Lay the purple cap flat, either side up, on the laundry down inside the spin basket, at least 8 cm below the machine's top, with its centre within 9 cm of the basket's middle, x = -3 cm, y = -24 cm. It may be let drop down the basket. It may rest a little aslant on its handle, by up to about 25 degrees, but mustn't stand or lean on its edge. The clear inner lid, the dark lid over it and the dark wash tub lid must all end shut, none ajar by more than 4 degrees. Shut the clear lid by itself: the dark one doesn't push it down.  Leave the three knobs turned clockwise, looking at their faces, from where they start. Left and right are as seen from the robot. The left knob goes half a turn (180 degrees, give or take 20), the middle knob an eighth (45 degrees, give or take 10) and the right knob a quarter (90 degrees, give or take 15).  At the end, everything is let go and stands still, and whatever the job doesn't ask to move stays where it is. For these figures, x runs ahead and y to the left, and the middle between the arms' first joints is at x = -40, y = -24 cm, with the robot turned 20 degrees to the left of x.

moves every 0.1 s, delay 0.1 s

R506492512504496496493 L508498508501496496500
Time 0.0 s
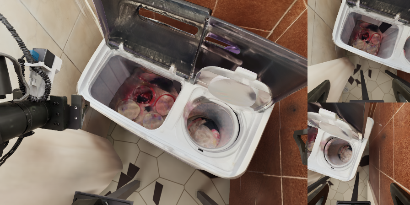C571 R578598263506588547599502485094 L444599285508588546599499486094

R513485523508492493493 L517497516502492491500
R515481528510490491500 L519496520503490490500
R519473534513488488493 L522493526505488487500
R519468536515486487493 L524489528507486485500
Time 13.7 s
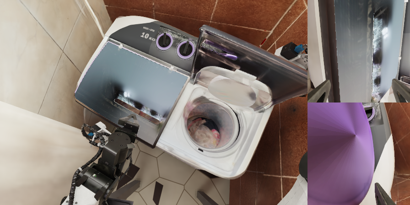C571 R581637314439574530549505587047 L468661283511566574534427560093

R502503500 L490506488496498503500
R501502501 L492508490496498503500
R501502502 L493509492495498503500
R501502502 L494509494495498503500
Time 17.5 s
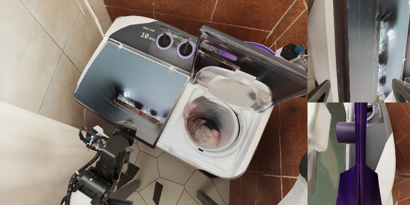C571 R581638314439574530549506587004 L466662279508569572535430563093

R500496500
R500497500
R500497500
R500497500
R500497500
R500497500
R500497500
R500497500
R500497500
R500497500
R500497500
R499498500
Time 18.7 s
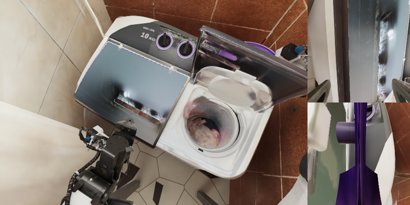C571 R581638314440574530549505587004 L466662279508569572535430563093

R499498500
R499498499
R499499499
R498499500
R499499500
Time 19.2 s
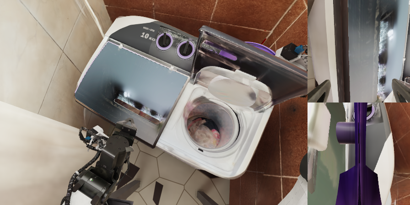C571 R582637314440574530549504587004 L466662279508569572535430563093

R499499500
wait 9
R502493508501501499498 L501489499504506502500
R506487515503502498498 L502477497509511505500
R510483526507505494498 L503468496513516507500
R512496530506508493498 L504466496515519509500
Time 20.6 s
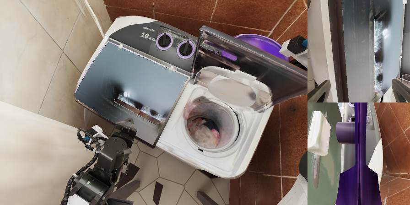C571 R584628318444574539551493586004 L466658279510565576538427557093

R513504527504511495498 L506475495512519511500
R517500532508512492498 L508482494510518511500
R517495531510510491498 L508488495507515509500
R518475530515510489498 L510489495507514508500
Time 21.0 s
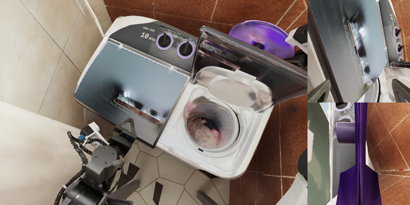C571 R587627324450573547558488581004 L467649279518555582551424540093

R518459528518510489498 L512489496507513507500
R517454526519510489498 L513489496508512506500
R516452522519510490498 L514488496508512505500
R517451520519510490498 L515487497509513505500
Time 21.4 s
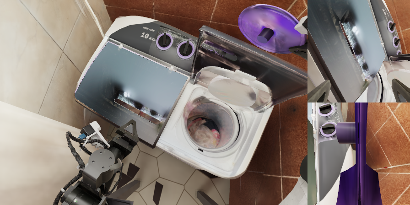C571 R590617329460569560563473573004 L469648278521552583559426531093

R517451518518510491498 L516484498510513504500
R515465517514508492498 L514486499509511503500
R515464513514508493498 L515483499510511502494
R514457509515508493498 L516480500511511502494
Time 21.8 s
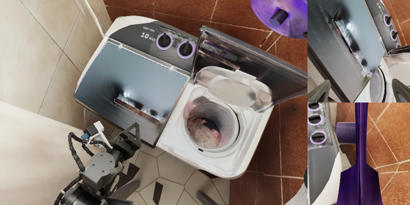C571 R592606331466562570566462565004 L470647276525550583566428524092

R514445506518508493498 L518477500513512501500
R511453506515507493498 L516479501512511500500
R507454503515506495498 L516478501512511500500
R505456501514506496498 L517477501512511501500
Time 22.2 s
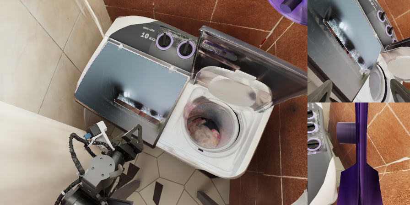C571 R592594331470555578567454558004 L473646276530547583570430515088

R503452499515506497498 L518475501513512501500
R505459501513505497498 L516476501512511500500
R498460498512504499498 L516475501513511500500
R491463496511503501498 L517474500513512500500
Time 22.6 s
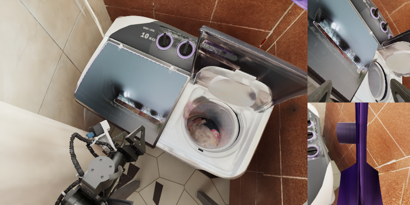C571 R591583328473549583569450552004 L475644276534544583573432506088

R484460492511502503498 L518474499514513501500
R489464495511502502498 L516476499512511500500
R482464495510500503498 L517475499513511500494
R476470494508498505498 L518475499513512500494
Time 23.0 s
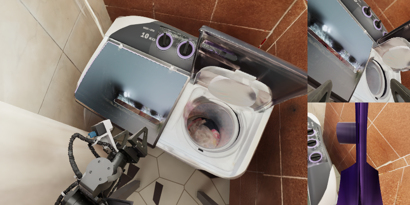C571 R587575323473544585572451549004 L477642275539541582575434497087

R470475491506497507498 L519473499514513500500
R478480495506498505498 L516475499513511499500
R477478492506498506498 L516475499513511499500
R475478490506498507498 L517474498513512500500
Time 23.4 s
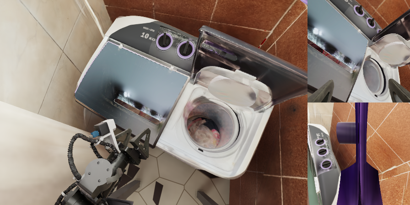C571 R579569317467541585574456551004 L480639275544538581577437488083

R469481486505497509498 L518473498514513501500
R476482492505498506498 L516475498513511500500
R476481491505497506498 L516473498513511499500
R475484489504497507498 L517471498514512499500
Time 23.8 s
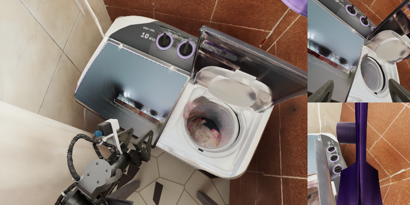C571 R570565310460538583576464553004 L482638274549535580577440479083

R470489484502496510498 L519471498515513500500
R477489490503497507498 L516472499513511499500
R477488488504497507498 L516470498514511499494
R477490487503497508498 L517470498514512500494
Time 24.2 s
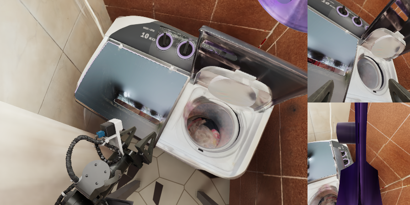C571 R561564303453537580577473557004 L485635274554532578577444469082

R471496482500496510498 L518468498515513500500
R479493490502497507498 L516469499513511499500
R479496488501497508498 L516466499514511499500
R479502487498498509498 L517463499515512499500
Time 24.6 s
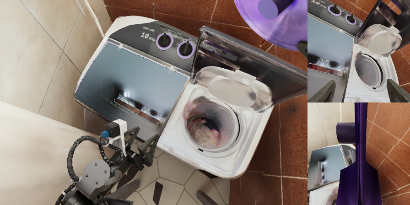C571 R553563295446535577577483562004 L487635273559531574576448461077

R475509483495497511498 L519460500517513499500
R476514483493497512498 L520457500518514499500
R478520484491498512498 L520454500519514499500
R484520490492499510498 L518454500519513498500
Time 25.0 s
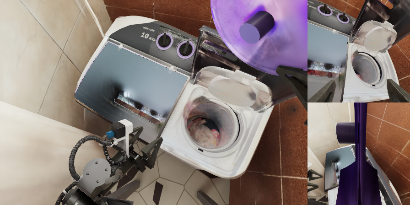C571 R545568286439536571576499565004 L490634272565530570574453451077

R486525494490500509498 L518454500519513498494
R488528495489500509498 L518456500519514499494
R489527496490500508498 L517457500518513499500
R490529495489501508498 L517456500519513499500
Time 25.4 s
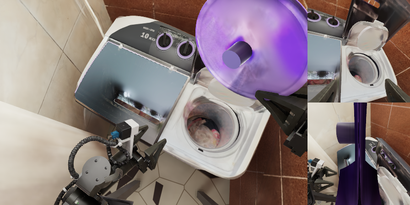C571 R540577279435540565574518565004 L494630271571527565570460440072

R489531493488501508498 L518456499519514499500
R490530494489501507498 L516457499518513498500
R490532493489501507498 L516457499518513498500
R491534492488502507498 L516457498519513499500
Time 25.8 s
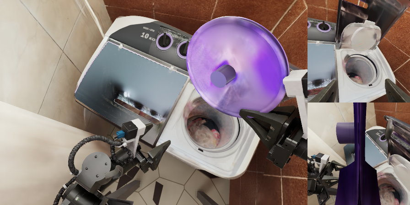C571 R536588274431544558573534560004 L497627271576525559564467431072

R492532493489501506498 L516458498518513499500
R492531493488502506498 L516457498519513499494
R492533492487502506498 L516459497518514499494
R492533491488502505498 L515461497517513499500
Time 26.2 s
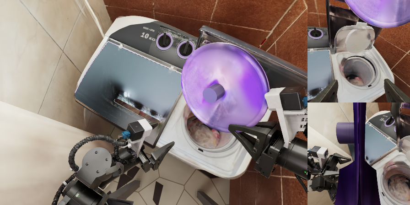C571 R534598269429548552571549551004 L501624270581524553558475423068

R493535490487503505498 L515460497518514499500
R494534490487503505498 L515462497517513499500
R495533491487503504498 L514464497516513500500
R497523497492502503498 L511468497514510499500
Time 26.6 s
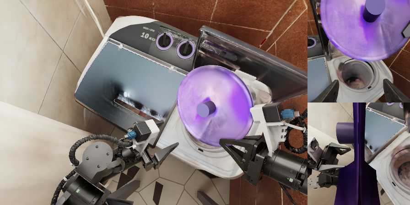C571 R531609263427552545568561540004 L504620270586522547551483415067

R498519498494502502498 L510470497513509499500
R498518498495502501498 L509474497511508499500
R497518497495502501498 L509475497510508499500
R498517498495501501498 L509475497509508499500
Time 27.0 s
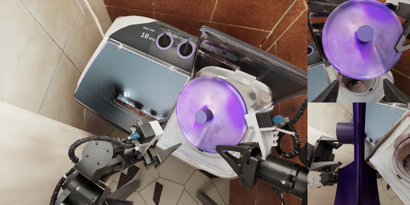C571 R531615259427554542567567532004 L506617269588521543546490412067

R499515500496501500498 L508477496508508499500
R499514501497501500498 L507478496508507498500
R499514501497501500498 L507479496507507498500
R499514500497501500498 L507479497507506498500
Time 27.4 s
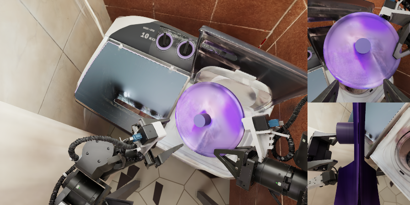C571 R530618258426555540566570527004 L507616269589520541543493410067

R499514501498501500498 L507478498507506498500
R499512502 L506478498507506498500
R499509504 L505479497507505498500
R500505506 L505480497506504498500
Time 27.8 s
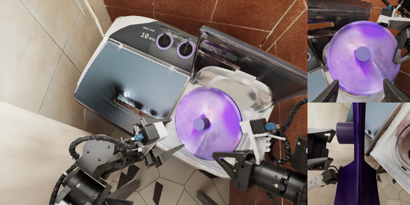C571 R530621256426555538566572522004 L508615269590520539541495409067

R500504507 L504481498505504498500
R500505507502499498498 L504480498505504498500
R500504507502499498498 L504483498505503498500
R501504507502500498498 L502491498503502499500
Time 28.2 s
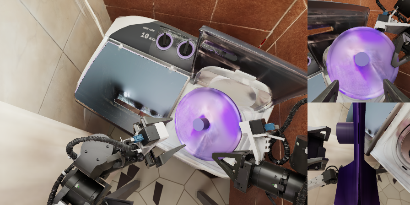C571 R530621256426555538565572522004 L508612269591518538539498408067

R501505506 L501498499
R502505505
R502504504
R502502503
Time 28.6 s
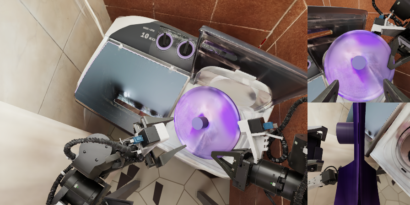C571 R529621257426555539566571524004 L509611268591517537537499407067

hold
hold
hold
hold
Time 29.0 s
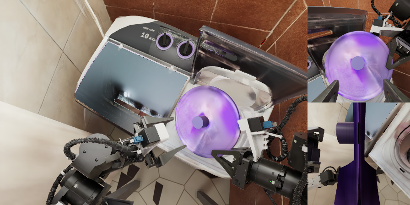C571 R530622257427556539567571523004 L509611268591517537537499407067

hold
L513502507499500499492
L523503512499500499492
L524501513
L521498514501498497500
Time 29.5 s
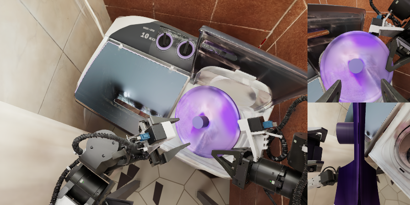C571 R530622257427556539567571523004 L513613269592519533534498406060

L516493514502496496500
L516490514503496495500
L514492513502496495500
L508493510501496496500
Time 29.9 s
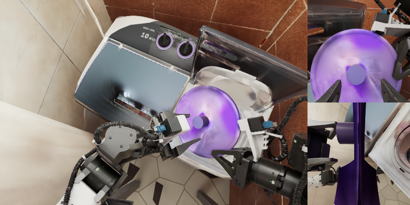C571 R530622257427556539567571523004 L519615272593520532533497406060

L507493509501496496493
L507493508502496496493
L509495508501497497500
L508497508501497497500
